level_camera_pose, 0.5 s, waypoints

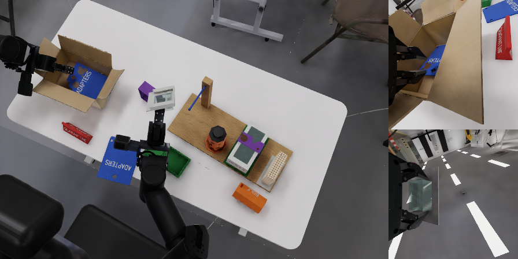R -100 1034 411, 17 -70 70, 6 -70 -71, 68. L -471 1252 635, 56 82 14, -80 48 35, 25. Camera 1340, 0 95 31, 100 0 0
R475758353517430570506430429068 L382813409556582514420548535025

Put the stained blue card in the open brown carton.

R475758353518430569506430429028 L380787404559579517420553530026
